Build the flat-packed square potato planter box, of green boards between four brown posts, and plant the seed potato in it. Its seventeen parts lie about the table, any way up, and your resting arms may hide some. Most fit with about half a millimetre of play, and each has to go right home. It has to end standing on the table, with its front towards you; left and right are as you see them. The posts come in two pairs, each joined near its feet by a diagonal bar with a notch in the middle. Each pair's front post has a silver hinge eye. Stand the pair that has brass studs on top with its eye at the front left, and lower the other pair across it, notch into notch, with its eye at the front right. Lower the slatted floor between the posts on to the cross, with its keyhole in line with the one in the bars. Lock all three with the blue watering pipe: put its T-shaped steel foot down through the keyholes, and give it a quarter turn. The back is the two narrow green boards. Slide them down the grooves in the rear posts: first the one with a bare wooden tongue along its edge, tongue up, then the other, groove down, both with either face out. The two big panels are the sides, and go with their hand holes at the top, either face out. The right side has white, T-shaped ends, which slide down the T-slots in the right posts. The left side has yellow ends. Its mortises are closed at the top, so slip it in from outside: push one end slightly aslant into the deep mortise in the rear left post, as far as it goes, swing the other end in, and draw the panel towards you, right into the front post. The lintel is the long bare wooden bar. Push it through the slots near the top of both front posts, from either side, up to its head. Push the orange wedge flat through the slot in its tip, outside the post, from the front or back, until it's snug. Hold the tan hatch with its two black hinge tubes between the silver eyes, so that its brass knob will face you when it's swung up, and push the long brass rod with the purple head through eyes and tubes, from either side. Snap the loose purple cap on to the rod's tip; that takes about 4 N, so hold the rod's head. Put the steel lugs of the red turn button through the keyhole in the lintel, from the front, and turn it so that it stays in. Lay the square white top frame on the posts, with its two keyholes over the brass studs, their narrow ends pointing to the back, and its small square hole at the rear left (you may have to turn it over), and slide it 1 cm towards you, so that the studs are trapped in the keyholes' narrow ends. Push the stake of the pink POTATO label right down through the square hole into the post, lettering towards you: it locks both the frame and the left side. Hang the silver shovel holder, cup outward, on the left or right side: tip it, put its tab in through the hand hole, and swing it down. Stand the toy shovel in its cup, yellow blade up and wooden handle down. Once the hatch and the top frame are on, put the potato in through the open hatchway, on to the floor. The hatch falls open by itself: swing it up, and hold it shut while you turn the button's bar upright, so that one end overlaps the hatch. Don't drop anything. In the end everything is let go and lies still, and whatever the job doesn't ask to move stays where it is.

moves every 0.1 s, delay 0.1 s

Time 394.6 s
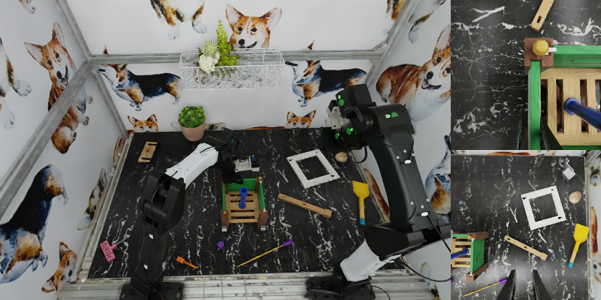C549 R579636368498587549600500504018 L515695374550587500503498400019

hold
hold
hold
R500514499496493497505 L494489500
R500528497492487494505 L488479500
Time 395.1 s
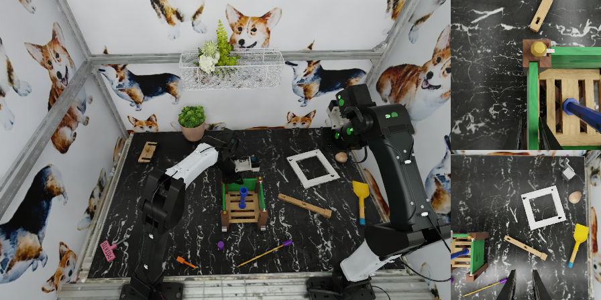C549 R579636368498588548600500504019 L515695374550587499503497400019

R501538496490483492508 L482467500
R501535495491481492506 L476458500
R500519496496484495500 L477462500
R500518496497483495500 L483471498
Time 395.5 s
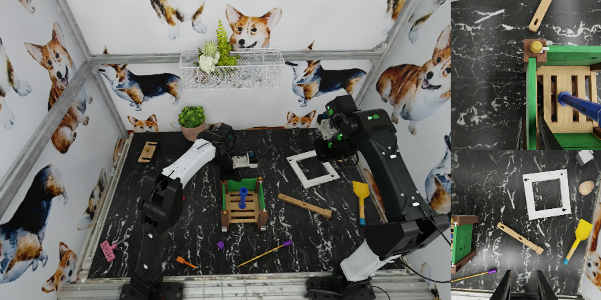C549 R579650367499594534598494518027 L512689374550587498504496400019

R500522495495482494500 L491480495503502499500
R501532493492479493506 L495485495503502499500
R501535493491478492506 L496486497503502499500
R500537494490477492507 L496486498503501499500
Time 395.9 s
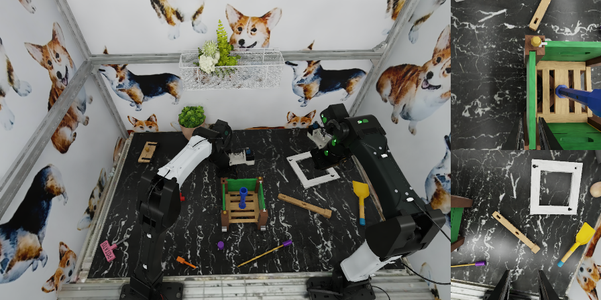C549 R580660366500597526593491535031 L510686374550587498503495400019

R500538495490477492500 L496486498503501499500
R500540496489477491500 L497487499503501498500
R501543496488477491500 L497491500503500499500
R501544496487477490500 L498497501
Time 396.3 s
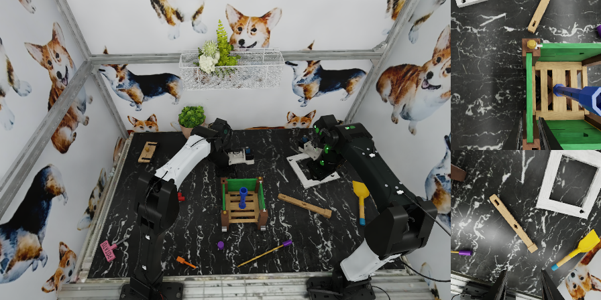C549 R580672364502599514584490554036 L510683374551586499502498400019

R501543495487476490500 L498503501
R502543494487476490500 L498506500
R502543493487476490500 L499506500
R503540493488478491500 L499506500
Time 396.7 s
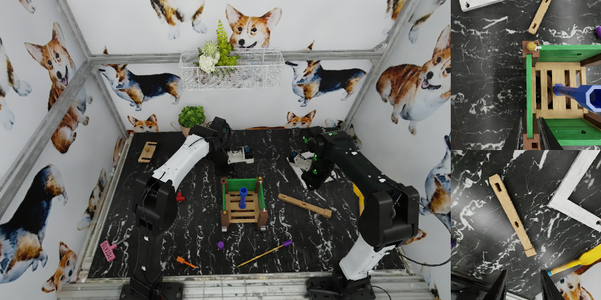C549 R580687363509600502569492572036 L509681373551586500502499400019

R503535494489480491500 L499504501
R503528495490483492500 L500504501
R502518496493488494500 L500503501
R502515494493490495500 L500503501
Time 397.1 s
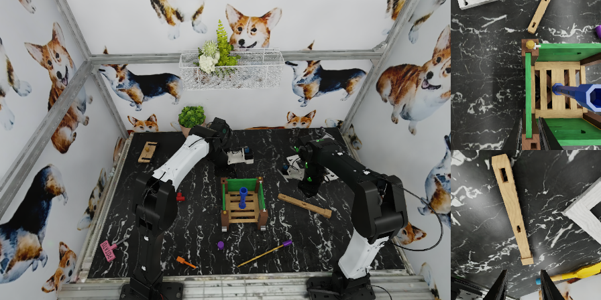C549 R580698362516599495555495583036 L509682373551586499502498400019

R503513492493491496500 L500503501
R503514491492491495500 L500502501
R503514490492492495500 L500502502
R502512491492492496500 L500502501
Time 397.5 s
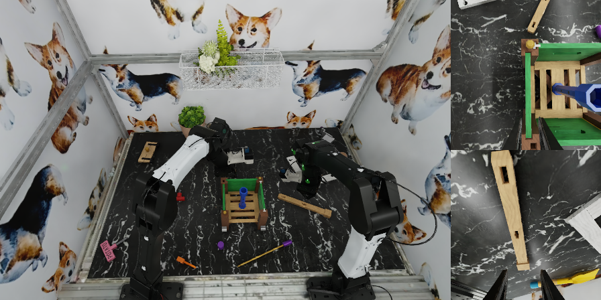C549 R581702363519598495549495587036 L509682373551586499502498400019

R502511490493493496500 L500502501
R502510491493493496500 L500502501
R502510490493494496500 L500502501
R502508490493495496500
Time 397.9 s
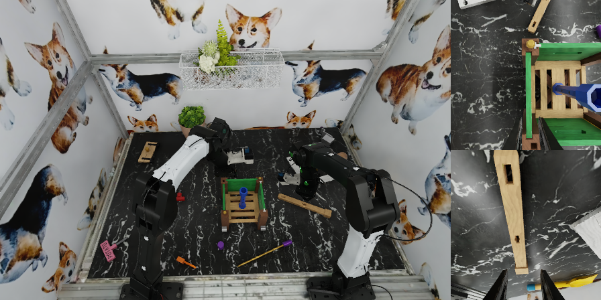C549 R581705363522597493544496590036 L509682373551586500502498400019

R503505490494496497500
R503503490494497497500
R503502490495497498500
R503501490495498498500
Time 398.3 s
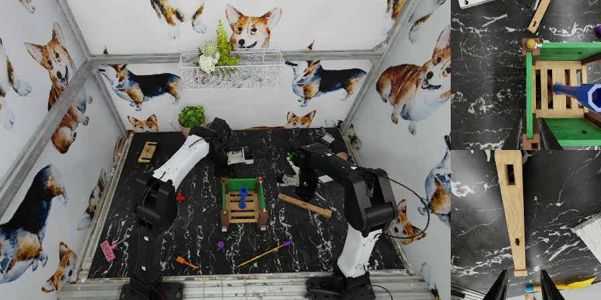C549 R581706363523597493543497590036 L509682373550586500502498400019

R502501490494498498500
R502500491495498498500
R502500492496499498500
R501499495497499499500
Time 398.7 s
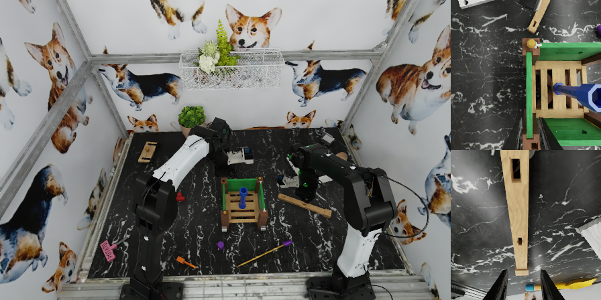C549 R581706361524597491541499591036 L509682373550586500502498400019

R501499497
hold
hold
hold
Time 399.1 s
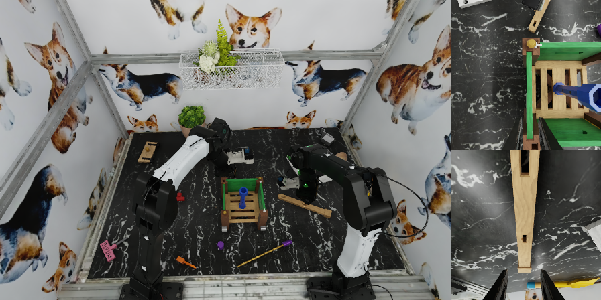C549 R581706360525596488540501591036 L509683373550586500502498400019

hold
hold
hold
R499499502
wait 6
R503511499
R506519499
R507522498
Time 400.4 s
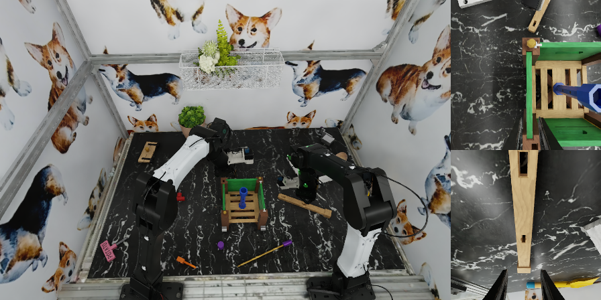C549 R581707360525596489540500592036 L509683373550586500502498400019

R507523497
R507521499
R506519499
R506517499
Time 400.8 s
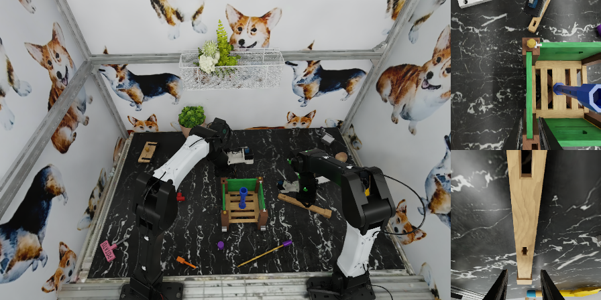C549 R582712360525596488540501592036 L509683373550586500502498400019

R505514499
R505513499
R506513498
R506514497
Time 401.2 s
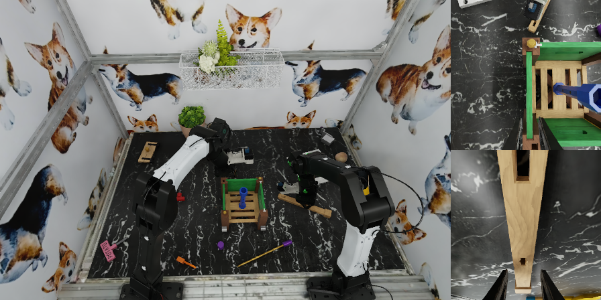C549 R583715360524596489540500592036 L509683373550586500502498400019

R506514496
R505511497
R505507497
R504505497
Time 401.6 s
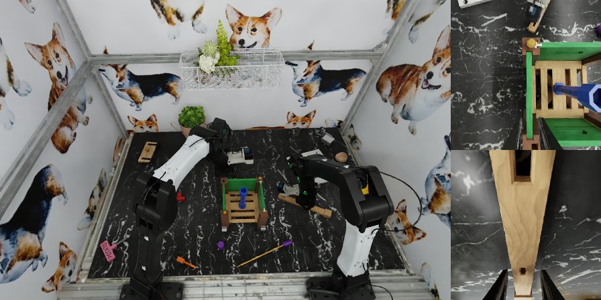C549 R583718360524596489540500592036 L509683373550586500502498400019

R505505497
R504505496
R504505496
R504503496
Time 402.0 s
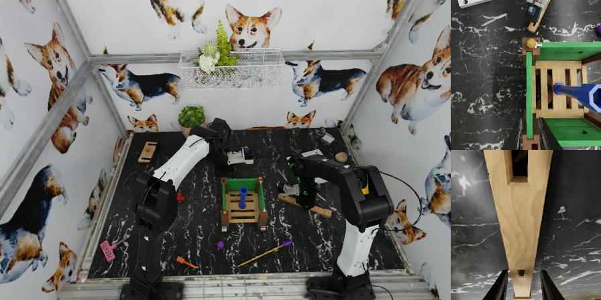C549 R584718359524596489540500592036 L509683373550586500502498400019

R503502499
R501500500
hold
hold
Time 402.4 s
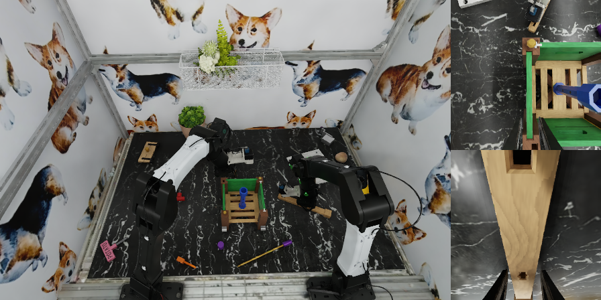C549 R584719359524596489540501592036 L509683373550586500502498400019

hold
R500500500500501500464
R500499500500501500464
R500494500501500500481
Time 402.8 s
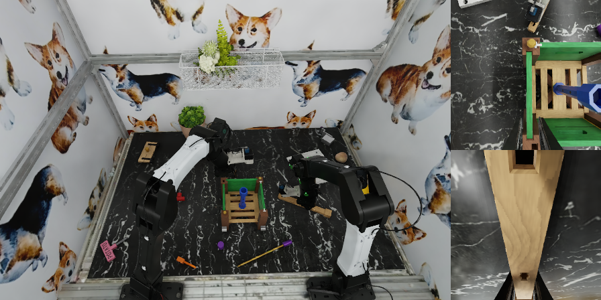C549 R585719359525596489540501592021 L509683373550586500502498400019

R500488500501500500481
R500476499500500500481
R500465499
R499466501
R499472503
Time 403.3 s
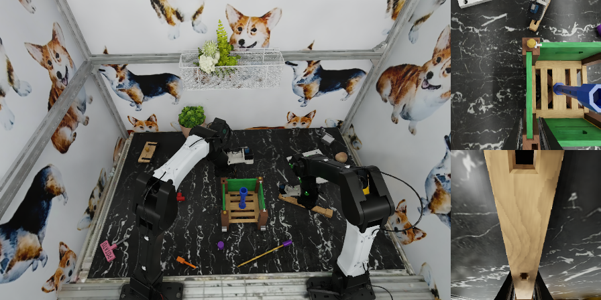C549 R585716358525596487540502592021 L509683373550586500502498400019

R500482500
R500488499
R500488501
R499489502
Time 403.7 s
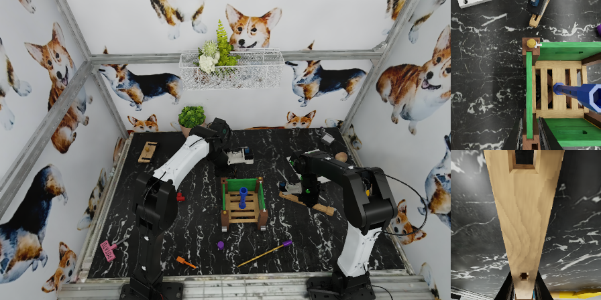C549 R585713358525596487540502592021 L509683373550586500502498400019

R499489503
R499492503
R499495502
hold
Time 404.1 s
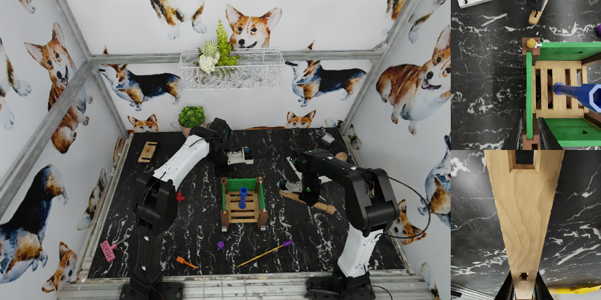C549 R584710359525596489540501592021 L509683373550586500502498400019

hold
hold
hold
R496487499501502502490 L490498510499500499506
R492473498502503504490 L480497519499499499506
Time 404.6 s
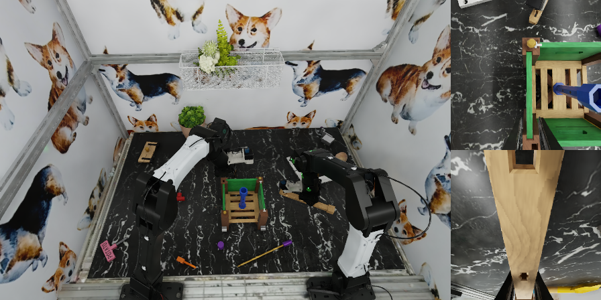C549 R585710359525596488540501592021 L509683374550586500503498400020

R488460497502504506490 L471496528499498498500
R489465496502504505490 L476495520
R483469491500506508490 L474490511499500497500
R477474486499508510490 L473487505498501496500
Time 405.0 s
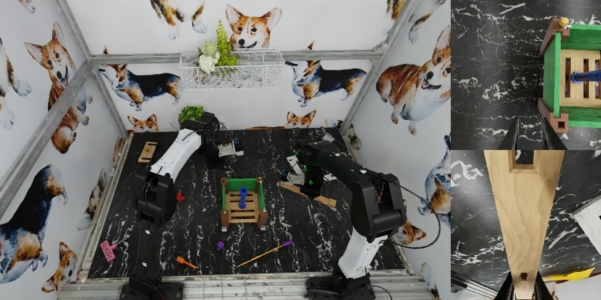C549 R583699360521598493542497590021 L500683383550586503508499400024

R471470486499510513490 L467483506498501495500
R475476490500508511490 L474486506499501495500
R474478490501509513490 L472487501498500495506
R472481489500510514490 L472486496497500495506
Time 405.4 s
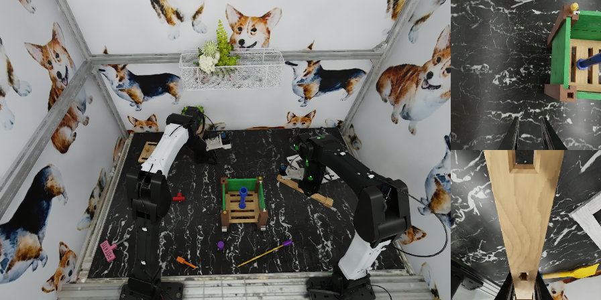C549 R577690358511599494548500587021 L489679387552585505511499401025

R468479490501511516490 L467482496498500494500
R473483494502509513490 L474482497499500495500
R472484495502509513490 L473482494499499494500
R470484494502510514490 L473481490499499493500
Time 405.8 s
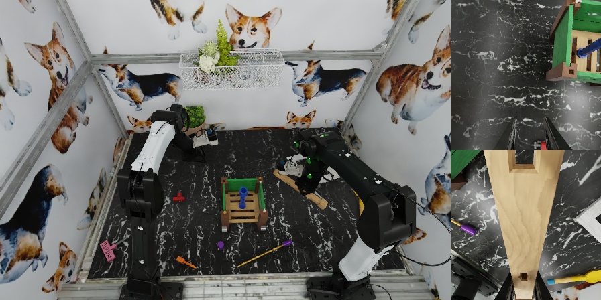C549 R570684356500600496555504583021 L478676388554584505515497401030

R465482495503511516490 L468478488500498492500
R471485497503509514490 L474479489501499494500
R470484498503509515490 L475475484502498493505
R468485499503510515490 L476471479502499492505
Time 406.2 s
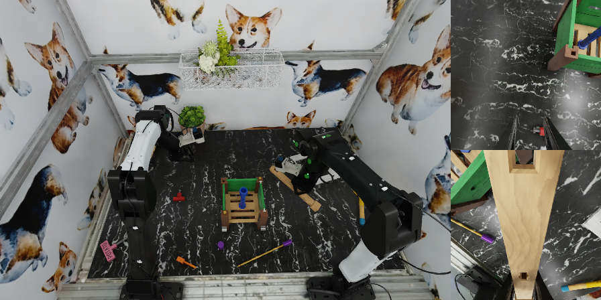C549 R564679353489599498561508579021 L467675388557582507520494402031

R464483499504511517490 L471467476503497491500
R469486501504509515490 L477470481503498493500
R469486503505509516490 L478473477503497493500
R467487504504510516490 L480475472504497492500
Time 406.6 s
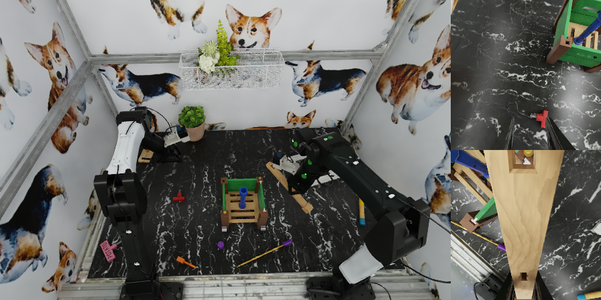C549 R557675351479598502567513573021 L456671385560579511526494404034

R462487503505511518490 L476474467504496490500
R468491502503508515490 L481474475505497492500
R468491503503509515490 L484475473507496492500
R466491504504510516490 L488480467506496491500
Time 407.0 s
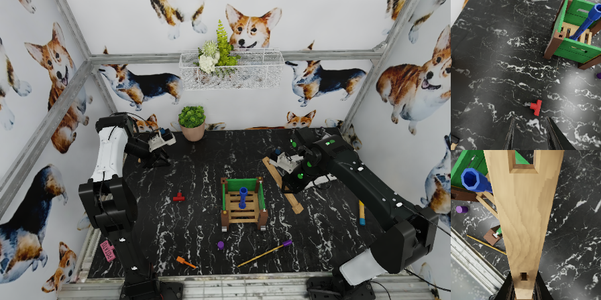C549 R550671350469595508571518568021 L447667378563576517532494406034

R462490504505511518490 L485482460507494490500
R469491504504508515490 L487479473508495493500
R468489507505509516490 L493485472510495494500
R465489508505510517490 L501493468510496494500
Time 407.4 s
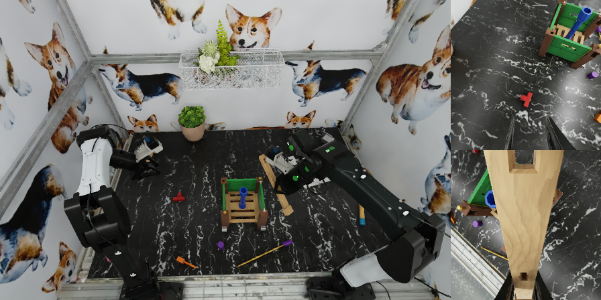C549 R543668349460591513574524563021 L440665368566571524540493409034

R460489506505510519490 L502500458509495492500
R457486506506511521490 L504504463510495494500
R457484508507512521490 L510509469511497496500
R457483509507512522490 L517516472510498497500
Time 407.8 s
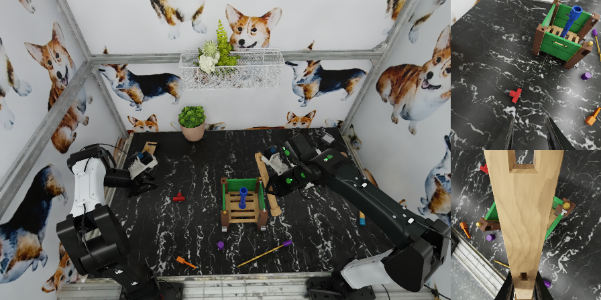C549 R534667347451585520576531557021 L440669355568567530546493411034

R467485512507510517490 L513509484509499497500
R463484513508512519490 L506499495508499498500
R456482513509514522490 L502491504507500498500
R461485511508512519490 L502491502505500498500
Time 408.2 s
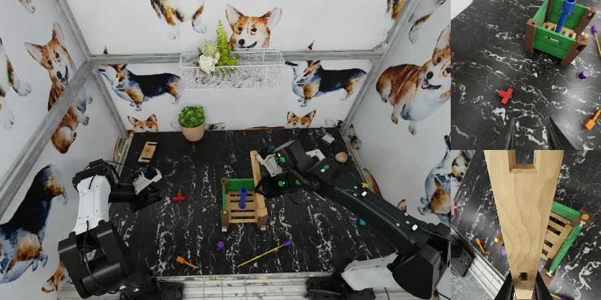C549 R525665346443577527577539551021 L444674349568565533546497411034

R458481514509514522490 L503491500504500498500
R455477517510516524490 L503491500503500498500
R462480515509514521490 L503492499503500498500
R457478514509514523490 L503494499
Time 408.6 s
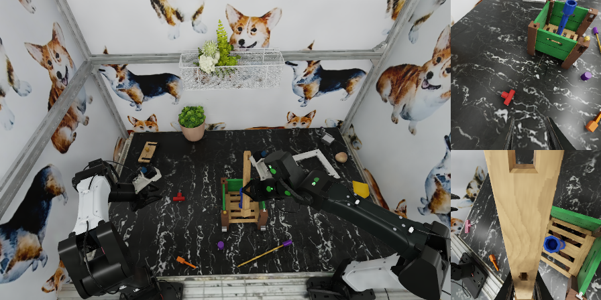C549 R515664345437568536576547544021 L444674349568564535547498412034

R454477518510516525490 L502495499
R461482517509514522490 L501498499
R456486516508514522490
R455487518508516524490
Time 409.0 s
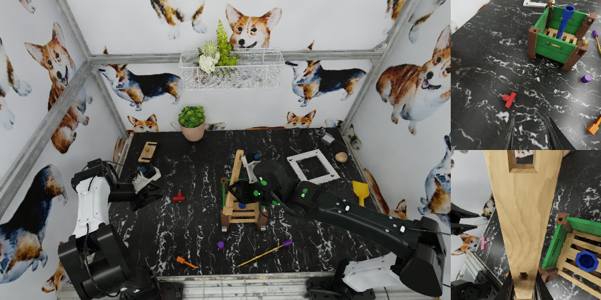C549 R504661346431556547573556539021 L444672349569562537547500412034

R459487516508514521490
R457489515508514522490
R457488519508516524490
R459488518508515523490
